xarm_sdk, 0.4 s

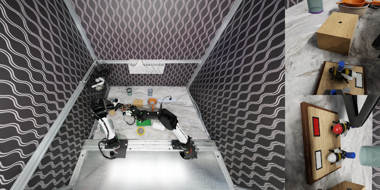R 340 202 63, 67 52 -53, 60 4 80, 26. L 385 300 64, 36 -89 -30, -93 -37 -1, 8. Camera -126 58 887, 63 1 -78, 1 -100 -1
right.set_servo_cartesian([340.3, 202.3, 62.6, 123.6, -16.6, 117.4])
right.set_gripper_position(238)
left.set_servo_cartesian([385.1, 300.3, 64.4, -177.3, -72.5, -70.9])
left.set_gripper_position(72)

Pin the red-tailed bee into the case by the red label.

right.set_servo_cartesian([340.3, 202.4, 62.7, 123.5, -16.6, 117.4])
right.set_gripper_position(240)
left.set_servo_cartesian([386.3, 301.7, 51.5, -176.8, -70.8, -71.8])
left.set_gripper_position(0)
